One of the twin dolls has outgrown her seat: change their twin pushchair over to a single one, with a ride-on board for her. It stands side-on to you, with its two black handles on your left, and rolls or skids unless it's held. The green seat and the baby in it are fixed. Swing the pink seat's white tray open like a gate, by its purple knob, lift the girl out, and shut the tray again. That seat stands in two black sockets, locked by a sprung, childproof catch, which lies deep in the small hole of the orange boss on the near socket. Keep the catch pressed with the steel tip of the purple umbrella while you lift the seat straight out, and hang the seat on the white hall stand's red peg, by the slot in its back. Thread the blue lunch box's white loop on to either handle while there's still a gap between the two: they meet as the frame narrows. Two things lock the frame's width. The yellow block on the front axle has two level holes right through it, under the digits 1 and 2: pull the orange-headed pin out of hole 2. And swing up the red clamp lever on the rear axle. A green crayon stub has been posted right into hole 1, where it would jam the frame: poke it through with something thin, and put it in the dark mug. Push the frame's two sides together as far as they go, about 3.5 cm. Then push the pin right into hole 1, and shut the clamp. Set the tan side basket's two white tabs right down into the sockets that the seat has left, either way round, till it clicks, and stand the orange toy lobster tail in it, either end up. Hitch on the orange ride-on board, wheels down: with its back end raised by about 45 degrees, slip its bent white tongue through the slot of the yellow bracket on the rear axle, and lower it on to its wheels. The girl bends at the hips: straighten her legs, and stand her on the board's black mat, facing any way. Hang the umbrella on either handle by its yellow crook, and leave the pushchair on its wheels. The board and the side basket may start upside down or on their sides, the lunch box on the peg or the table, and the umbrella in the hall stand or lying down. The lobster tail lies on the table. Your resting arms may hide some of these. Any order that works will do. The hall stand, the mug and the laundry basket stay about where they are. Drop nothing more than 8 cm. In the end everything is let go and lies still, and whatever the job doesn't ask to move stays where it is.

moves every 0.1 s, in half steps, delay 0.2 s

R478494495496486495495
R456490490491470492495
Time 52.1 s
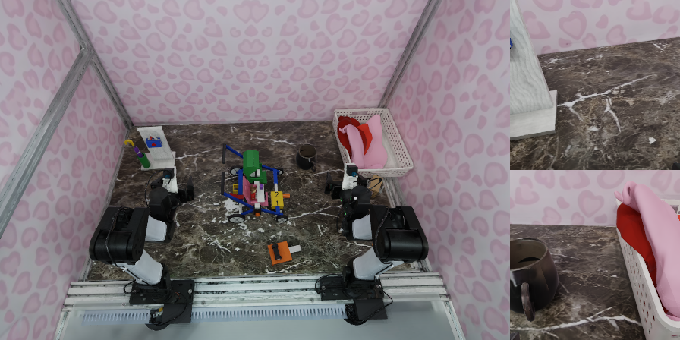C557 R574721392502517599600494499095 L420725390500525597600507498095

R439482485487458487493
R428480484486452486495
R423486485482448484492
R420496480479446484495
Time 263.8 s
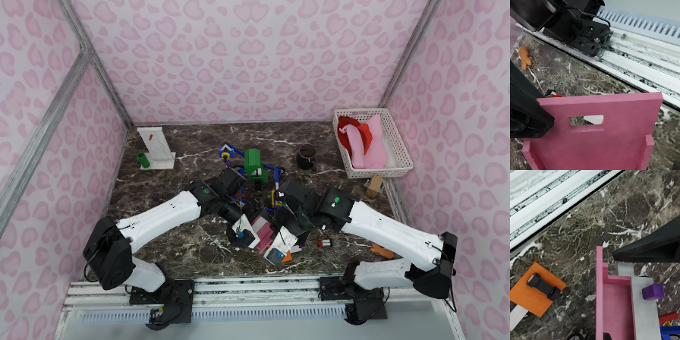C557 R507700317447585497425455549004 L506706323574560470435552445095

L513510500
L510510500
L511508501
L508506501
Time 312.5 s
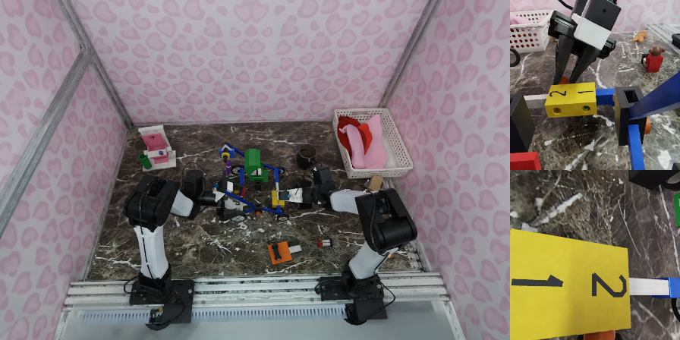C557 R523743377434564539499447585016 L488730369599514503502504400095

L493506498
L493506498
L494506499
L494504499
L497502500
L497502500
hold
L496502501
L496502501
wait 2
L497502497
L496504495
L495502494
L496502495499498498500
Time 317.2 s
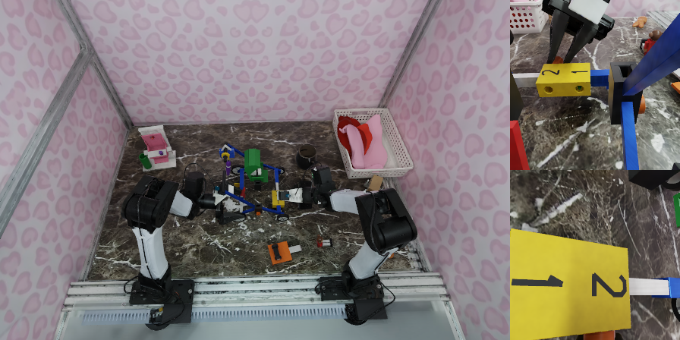C557 R522743377434564539499447585016 L487735367598521503503500400095

L503492503
L501494502
L501494502
L501494502
L501494502
L501494502
L501492502
L501494502
L501494502
L501494502
L501494502
L501494502
L501494502
L503494500
L501494502
L501494502
L501494502502500499493
L501494502502502499493
L503494503502502499494
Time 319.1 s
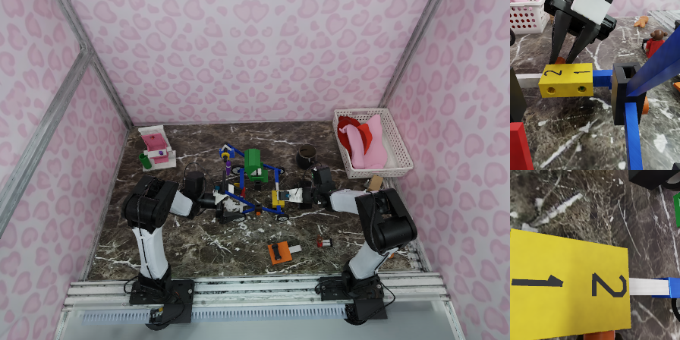C557 R522743377434564539499447585016 L487734368598521504504501400092

L503496503
L503496503
L503494503
L503496503
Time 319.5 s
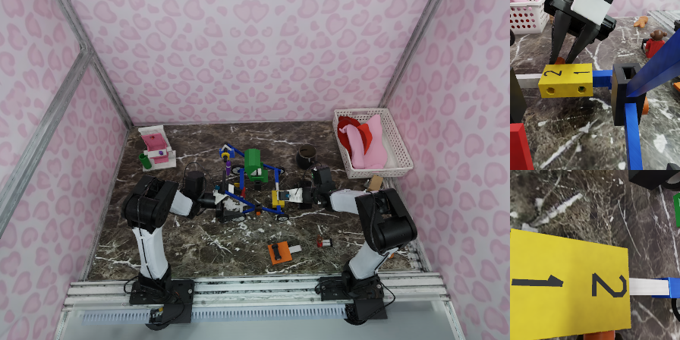C557 R522743377434564539499447585016 L487734368598521503503501400088

L503496503
L503494503
L503496503
L503496503
L503496503
L503496503
L503494503
L503496503
L503496503
L503496503
L503496503
L503494503
L503494503
L503496503
L503496503
L503496503
L503496503
L503496503
L503494503
R510500500 L503496503
R517500499 L501496502
R526500500 L501496502
R530500499 L501496502
R534502498 L501496502
R534500498 L501496502
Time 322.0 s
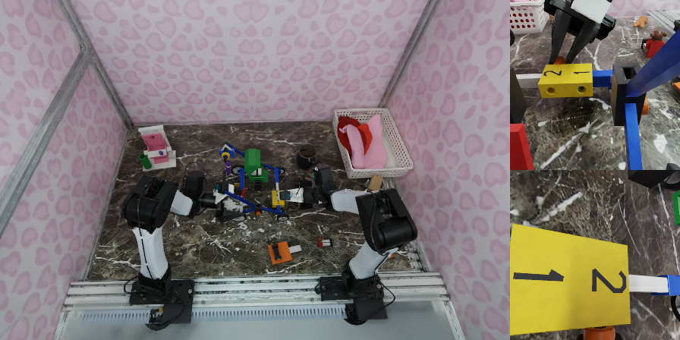C557 R524743377433563539499447585016 L487734368598521503503501400088

R534500498 L501496502
R533500496 L501496502
R529500497 L500496503
R529500497 L501496502
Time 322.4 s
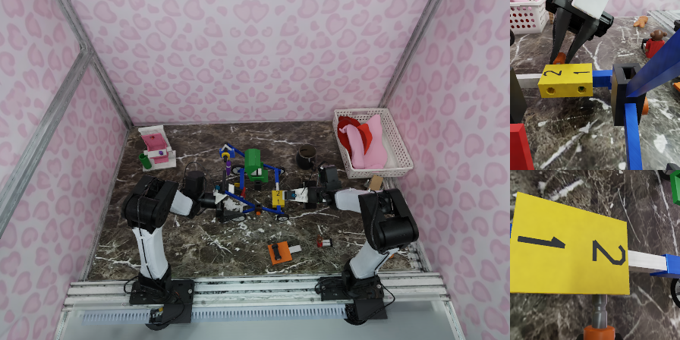C557 R528743378432563538499448585016 L487734368598521503503501400088

R529500497 L501496502
R526498497
R523498497
R522496498
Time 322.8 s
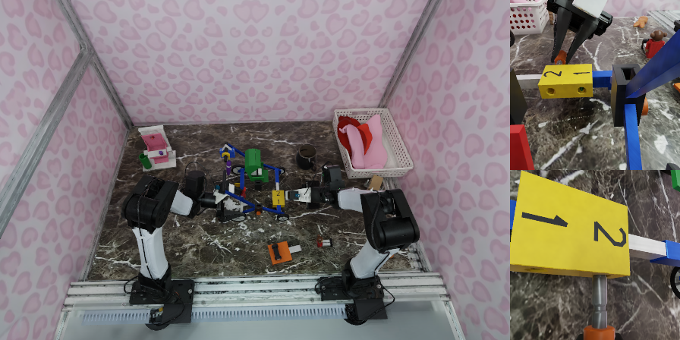C557 R530743378432563538499448585016 L487734368598521503503501400088

R520494499
R518494501
R513492500
R511492501
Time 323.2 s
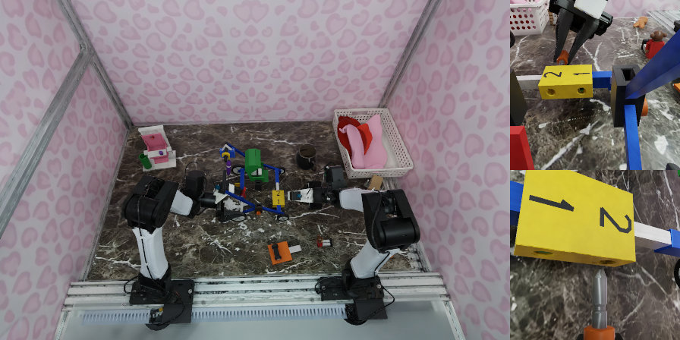C557 R532744377433564537498449586016 L487734368598521503503501400088

R511492501
R511494501
R511492501
R511492501
R511492501
R511494501
R511494501
R511496501
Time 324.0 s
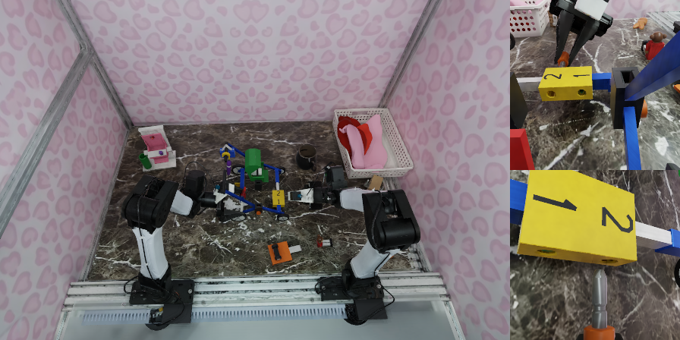C557 R532743377432564537498448586016 L487734368598520503503502400087

R508498501
R507500499
R507498499
R507498499
R507500499
R507498499
R507498499
R507498499
R507498499
R507500499
R507500499
R507502499
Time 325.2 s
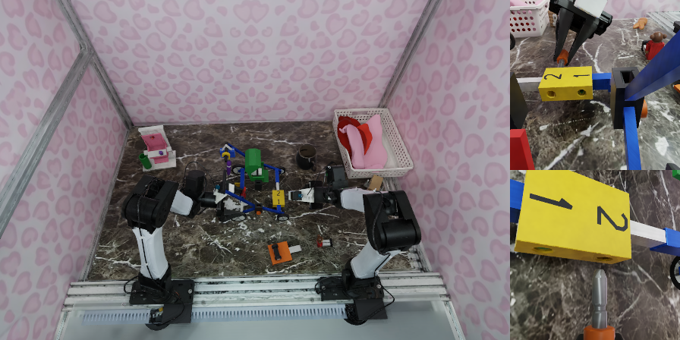C557 R532743377433563538498448585016 L487734368598520503503502400087

R506502498
R504502499
R503502497
R503504497
R502502483
R500502474
R500500474
R498500481
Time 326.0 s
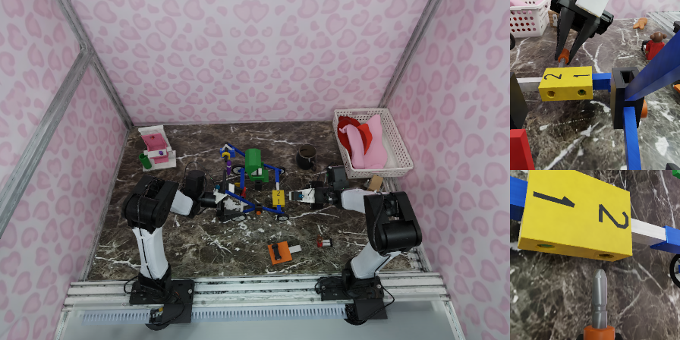C557 R533743376433564538499448585016 L487734368598520503503502400087

R496500483
R495502481
R497500490
R498500491
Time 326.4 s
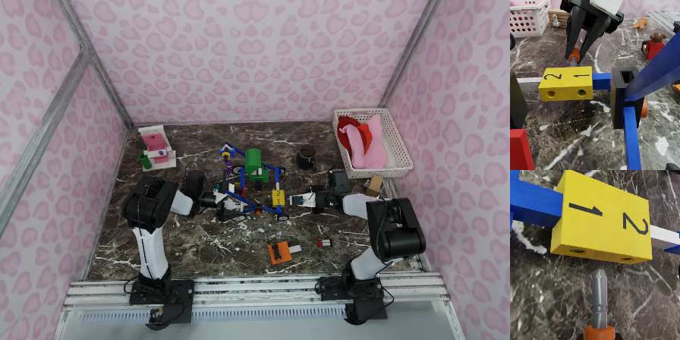C557 R533742372432563538498448585016 L487734368598520503503502400087

R498502491502506499490
R498504491502506499490
R499502496502506499490
R501500502503506497490
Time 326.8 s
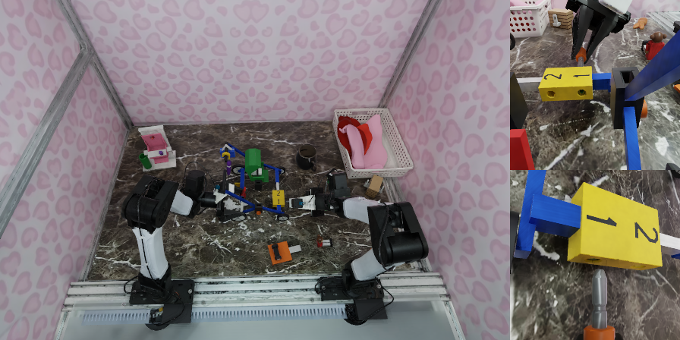C557 R532742369432563537498448585016 L487734368598520503503502400087

R503500503503506497490
R504502505503504497490
R502504506
R502504506
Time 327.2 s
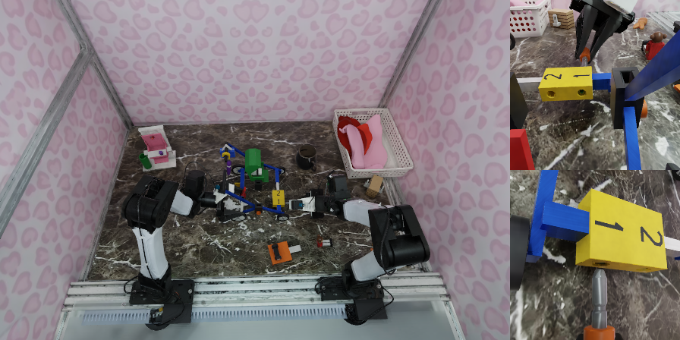C557 R532742368432563538499448585016 L487734368598520503503502400087

R502504506
R502504506
R502504506
R502504506
R503504503
R503506503
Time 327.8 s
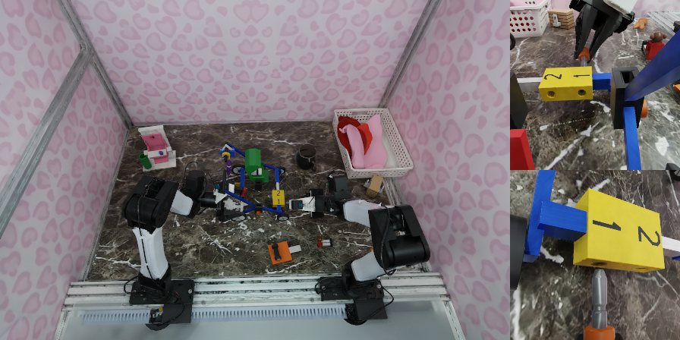C557 R532742369432562539499447585016 L487734368598520503503502400087

R503504503
R503506503
R503506503
R503506503
R503506503
R503506503
R501504502
R500504500
R500504500
hold
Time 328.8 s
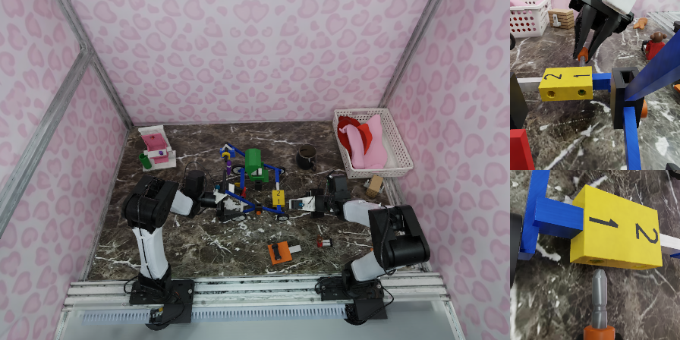C557 R532742369433563540500446584016 L487734368598520503503502400087

hold
R497504500
R493504498
R490504498
R489504499
R490504500
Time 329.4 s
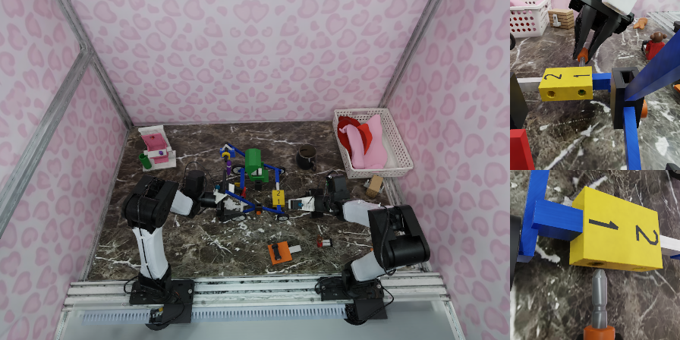C557 R532742369433563540500446584016 L487734368598520503503502400087

R493504501497500500490
R493504501
R493502501
R491500502
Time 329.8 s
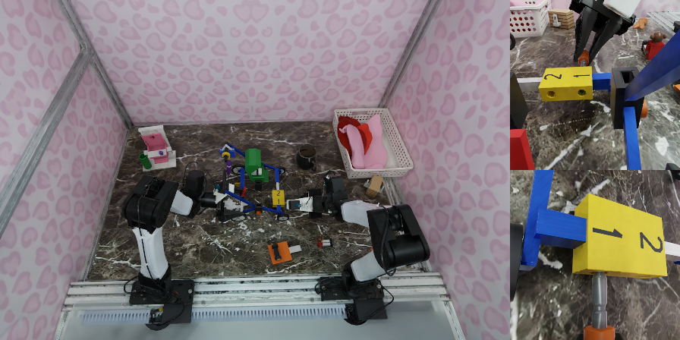C557 R530742369433563540500447585016 L487734368598520503503502400087

R491500502
R494500502
R494500502
R496500501
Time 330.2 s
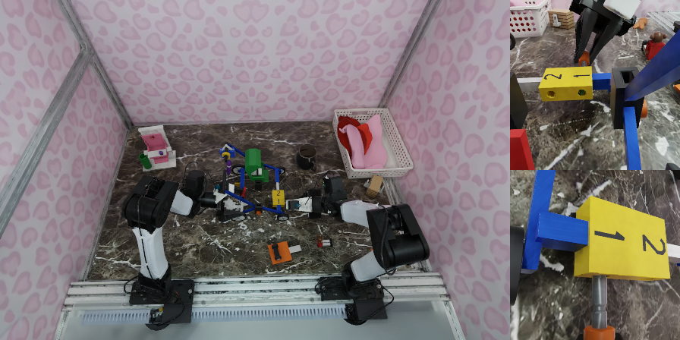C557 R530743369434564539500447585016 L487734368598520503503502400087

R497500503
R497498503
R496500501
R496500501
R497500503
R495498504
R496500501
R497500503
R496500501
R496500501
R497498503
R497498503
R497500503
R496500501
R496500501
R496500501
R496500501
R497500503
R497500503
R497498503
R496496501
R496496501
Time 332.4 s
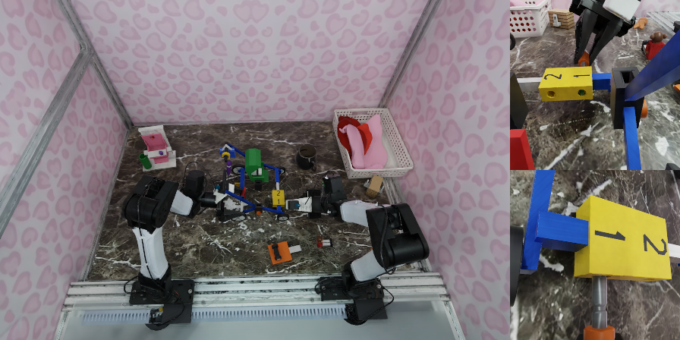C557 R530743369434564539500447585016 L487734368598520503503502400087

R491498502
R486498501
R480498501
R477498500
R480500501
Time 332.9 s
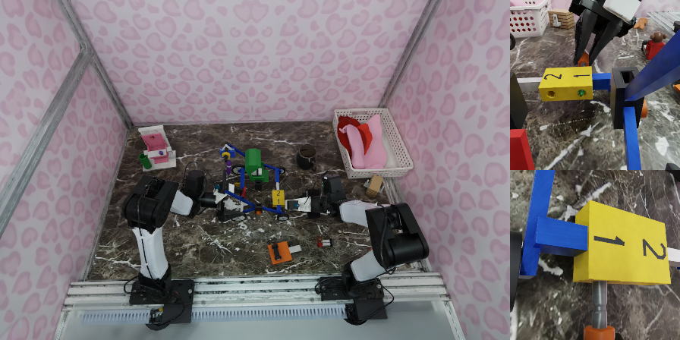C557 R529743369433563539500447585016 L487734368598520503503502400087

R480500501
R480500501
R480500501
R483500501
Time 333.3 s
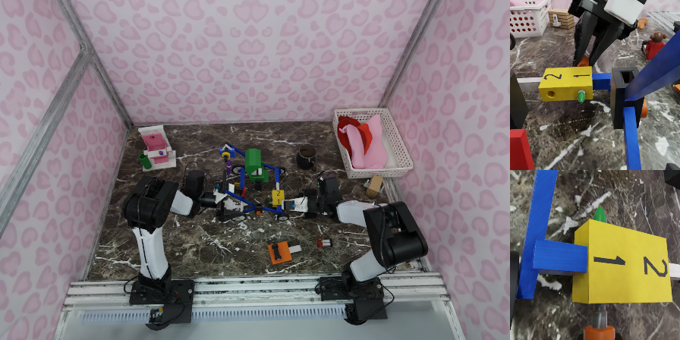C557 R525743369433563540500446584016 L487734368598520503503502400087

R484500500
R490500500
R493500501
R494500499
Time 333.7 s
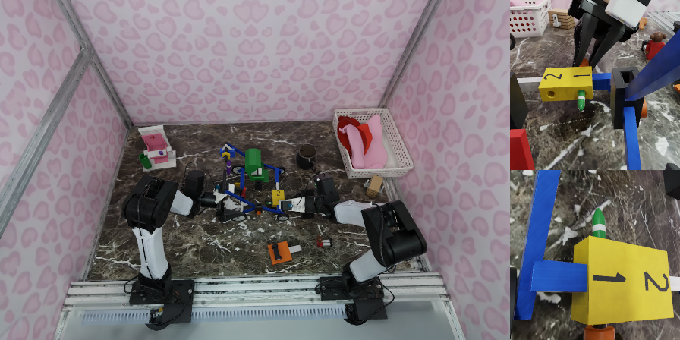C557 R523743369433563540500446584016 L487734368598520503503502400087

R494500499
R494500499
R496500501
R496500501
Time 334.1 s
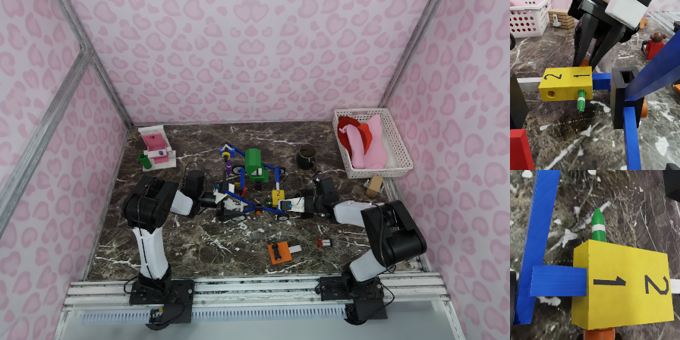C557 R523743369433563540500446584016 L487734368598520503503502400087

hold
hold
R497500500497500500519
R497500500497500500519
R498500501498500501515
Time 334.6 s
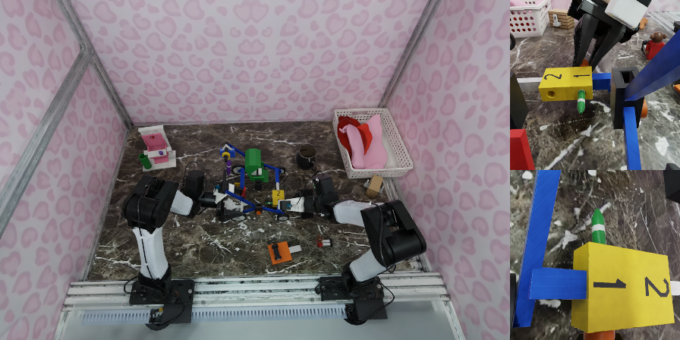C557 R523743369433563540500447585017 L487734368598520503503502400087

R503496503
R501496504
R501494504
R513484500
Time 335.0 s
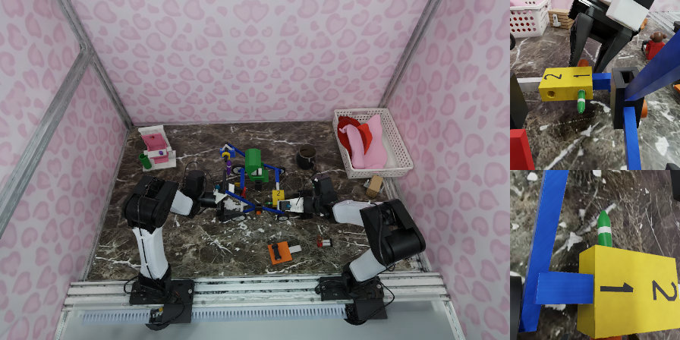C557 R522744368433564538499448585034 L487734368598520503503502400087

R525472493
R527466489
R527462489
R520474487
R517486486
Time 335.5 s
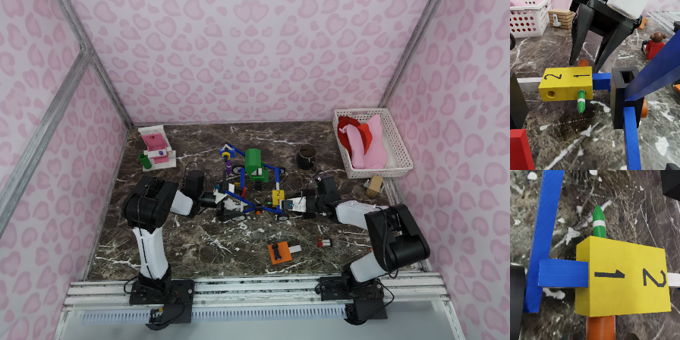C557 R525741368434564539501448585034 L487734368598520503503502400087

R511490488
R508490494
R505490496
R504490499
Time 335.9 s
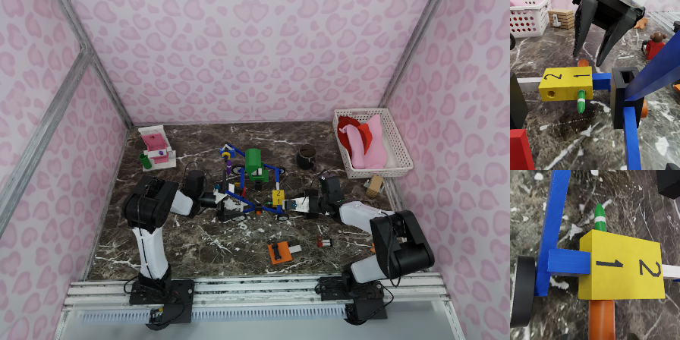C557 R527739366434564538500449586034 L487734368598520503503502400087

R504488499
R504488499
R506488501
R506488501
R506488501
R504488502
R504488502
R503490500
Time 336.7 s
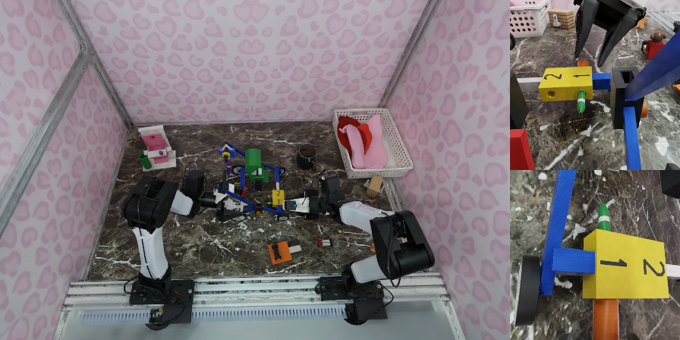C557 R527739366434565538500449586034 L487734368598520503503502400087

R503492500
R503492500
R503492500
R503492500
R503492500
R502494499
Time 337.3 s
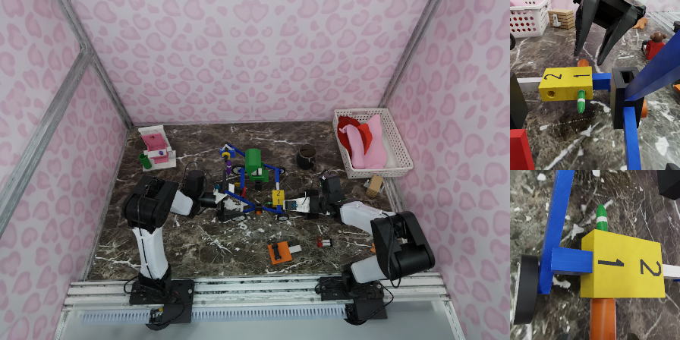C557 R527739366433564538500449586034 L487734368598520503503502400087

hold
hold
R502504496
R502504496
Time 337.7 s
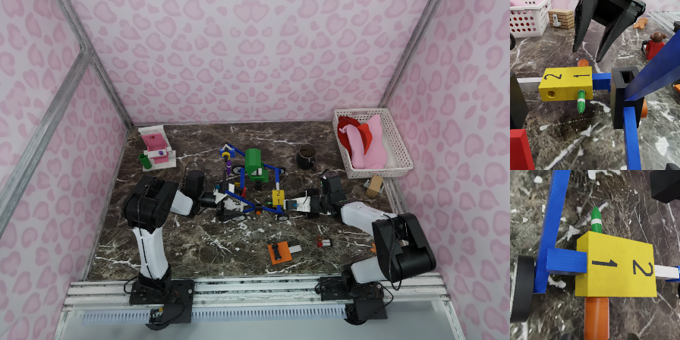C557 R527737366433563539500447585034 L487734368598520503503502400087

R503504497
R502504496
R502504496
R500504497
R500504497
R489498493487502490500
R478492489474504480500
R468484492466508474495
R470484491459512469495
R476500486453518464495
R481510482446520459500
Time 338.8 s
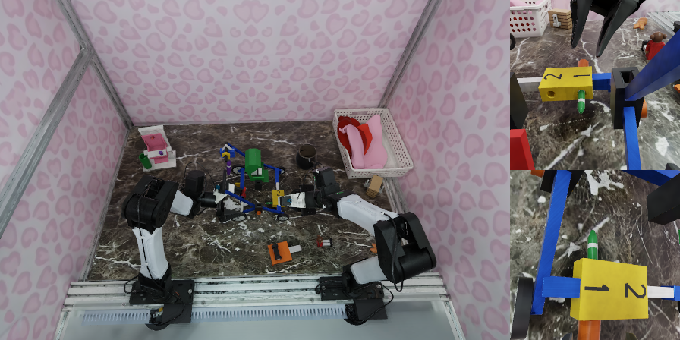C557 R520731367436570532495455589029 L487734368598520503503502400087

R474502490448520457500
R472492497449520456500
R476494499455518460500
R488502492461516465500
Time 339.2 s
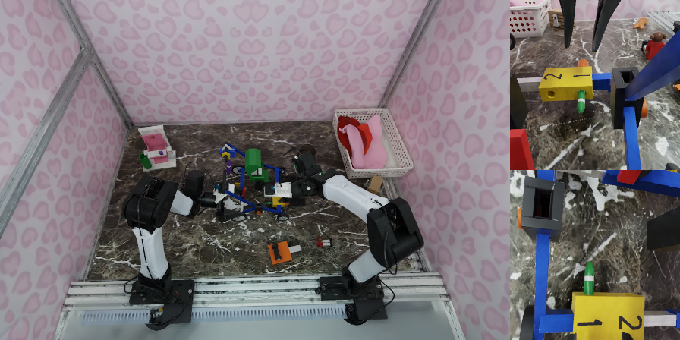C557 R513728368448583520494473596027 L487734368598520503503502400087

R499512483466514468500
R505516481473512473500
R506522485481508479500
R504528489486506483500
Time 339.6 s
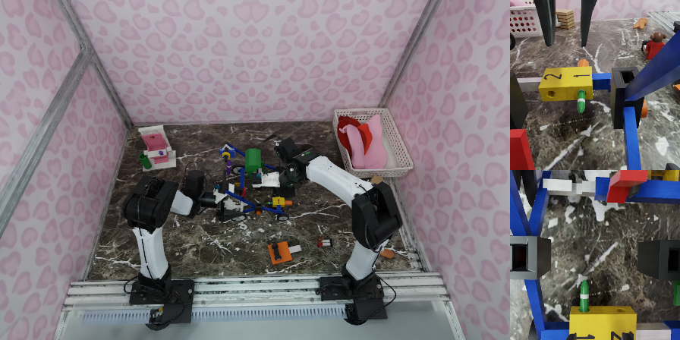C557 R508725370459591509496489599027 L487734368598520503503502400087

R502532493490506488500
R496530498493504488500
R496524501497504490500
R497522503498502491500
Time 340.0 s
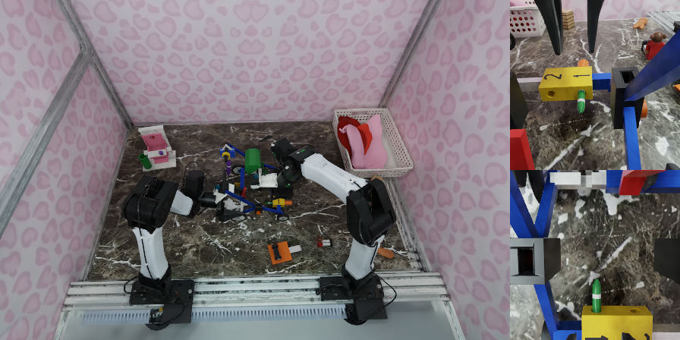C557 R508727368463593503498496600027 L487734368598520503503502400087

R497522503499502493500
R498520504499502493500
R498520504499502493500
R498520501499502493500
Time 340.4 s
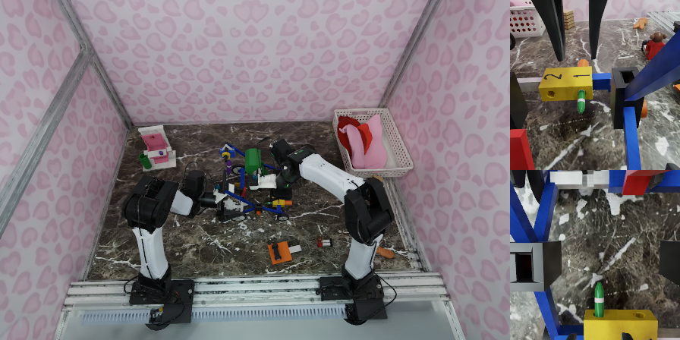C557 R507728368464593503498496600027 L487734368598520503503502400087

R498520501499502493500
R500520503499502493500
R501520502499502493500
R501520502499502493500
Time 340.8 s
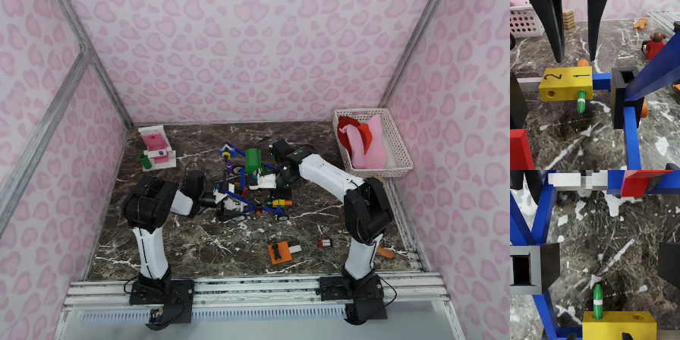C557 R507729368463593503499496600027 L487734368598520503503502400087

R501520502498502491500
R503520500498502491500
R503520500498502491500
R502518499498502491500
R502518499498502491500
R502518499498502491500
R503518500498502491500
R503518500498502491500
R503516500498500494500
R501512502
R500510500
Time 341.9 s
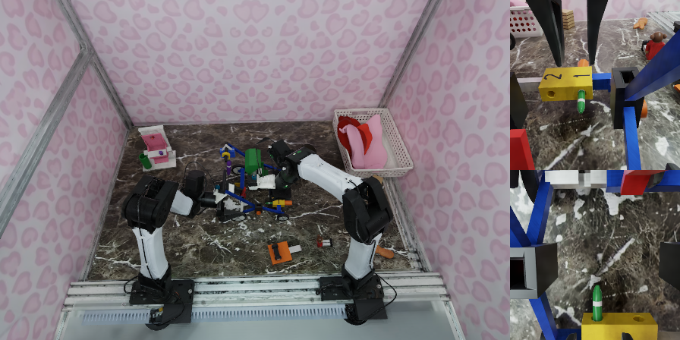C557 R507730368465594503499496600027 L487734368598520503503502400087

R500510500
R500510500
R500510500
R500510500
R501508502
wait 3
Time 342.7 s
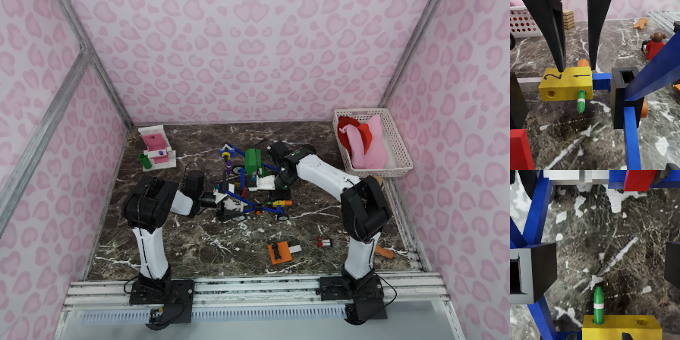C557 R507731368466594502499497600027 L487734368598520503503502400087

hold
R496510501
R492522499
R490526498
R490530498
R495530497
R496532495
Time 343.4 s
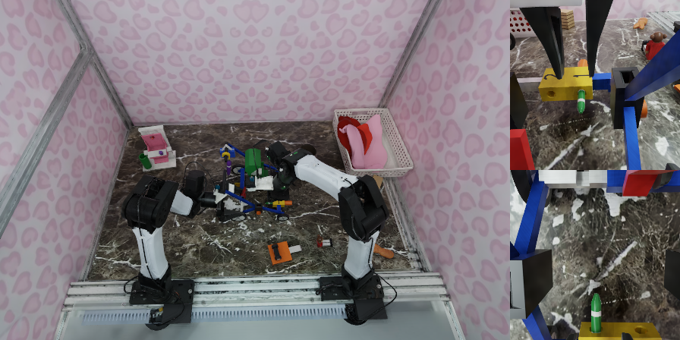C557 R505733369466594503498497600027 L487734368598520503503502400087

R497526497
R499526496
R498526494
R499526493
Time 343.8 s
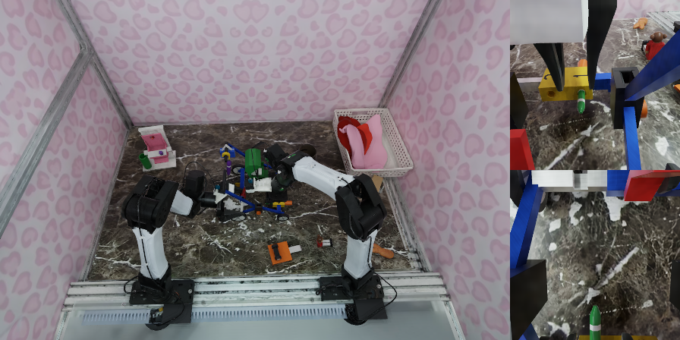C557 R504735369466594503498496600027 L487734368598520503503502400087

R499524493
R501520494
R502516496
R503516495
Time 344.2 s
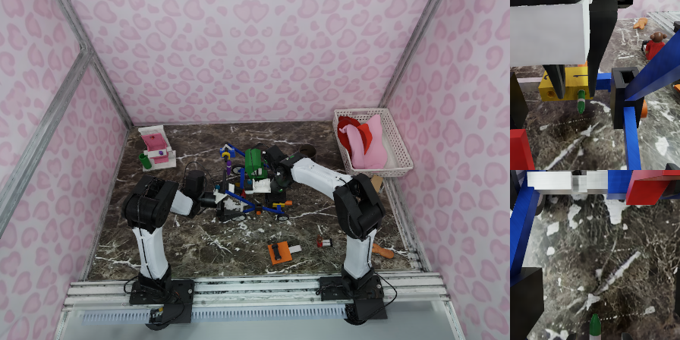C557 R504737369466594503498496600027 L487734368598520503503502400087

R505516493
R505514493
R505514493
R504514492
R504514492
R505514493
R505514493
R505514493
R505514493
R505514493
R505512493
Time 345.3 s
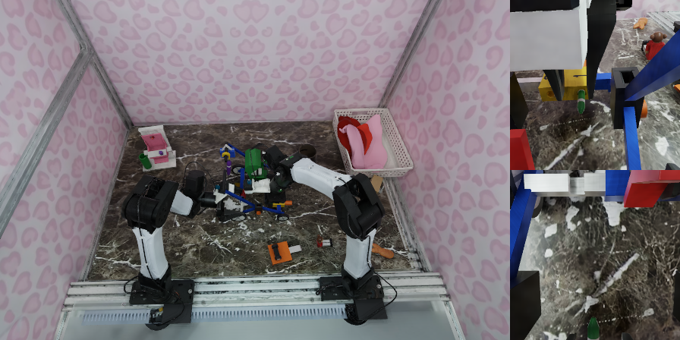C557 R503737369466594503498496600027 L487734368598520503503502400087

R502508496
hold
hold
hold
